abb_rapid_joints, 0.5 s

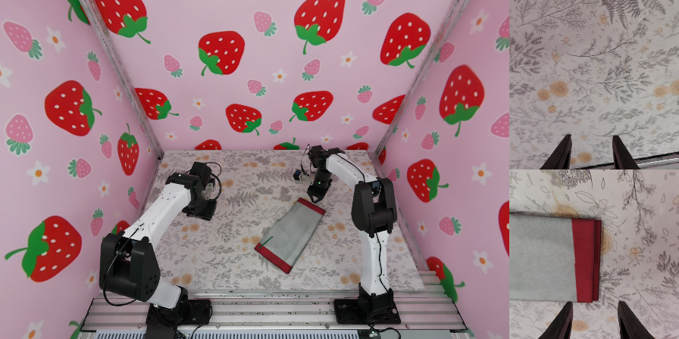R joints 14 127 106 -70 0 -42, 413 -205 68, -2 -1 -100, 83 -56 -1, 41. L joints -14 86 70 -65 0 0, 285 236 147, 15 -4 -99, -24 -97 0, 38. Camera -127 52 896, 64 0 -77, 0 -100 -1
T_ROB_R: MoveAbsJ [13.7,126.8,106.0,-70.1,0.4,-42.3], vmax, fine, tool0;
T_ROB_R: g_MoveTo 41.0;
T_ROB_L: MoveAbsJ [-13.9,86.3,70.3,-64.9,-0.4,0.0], vmax, fine, tool0;
T_ROB_L: g_MoveTo 37.8;

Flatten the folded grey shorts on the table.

T_ROB_R: MoveAbsJ [14.1,127.1,104.0,-67.1,0.2,-41.5], vmax, fine, tool0;
T_ROB_R: g_MoveTo 42.1;
T_ROB_L: g_MoveTo 38.1;
